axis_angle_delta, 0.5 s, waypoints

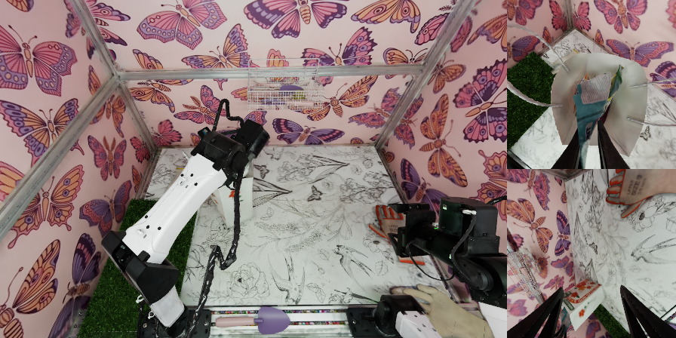R 197 -294 273, 72 5 -70, -70 -4 -72, 78. L 354 161 311, 59 30 -75, 59 -80 15, 17. Camera -52 69 798, 64 0 -77, -1 -100 -1

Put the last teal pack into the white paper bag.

right position: 0.0 0.0 0.0; rotation: -0.22 0.68 0.70 0.1; gripper: 7.9
left position: 0.9 1.2 -2.8; rotation: 0.79 0.37 0.49 7.1; gripper: 1.3
